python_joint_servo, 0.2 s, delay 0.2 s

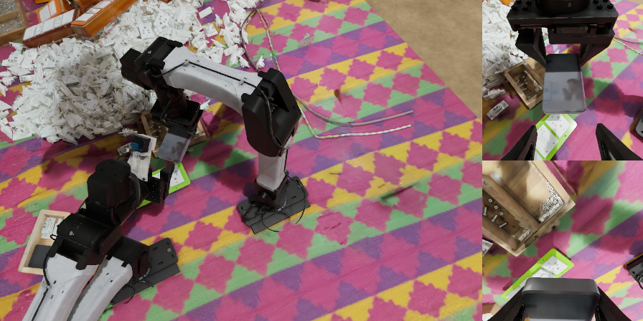R joints 33 94 86 -83 0 78, 241 -46 173, -1 0 -100, -71 -70 1, 63. L joints -47 25 34 -41 -2 -2, 152 42 203, 59 -60 -54, -71 -71 1, 61. Camera -197 4 864, 38 -19 -91, -45 -90 1
right.servo_j([0.571, 1.642, 1.509, -1.450, 0.000, 1.358])
right.gripper.move(0.063)
left.servo_j([-0.828, 0.443, 0.594, -0.722, -0.033, -0.034])
left.gripper.move(0.061)

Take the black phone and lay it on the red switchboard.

right.servo_j([0.571, 1.642, 1.510, -1.450, 0.000, 1.358])
right.gripper.move(0.049)
left.servo_j([-0.779, 0.474, 0.534, -0.620, 0.022, -0.013])
left.gripper.move(0.092)
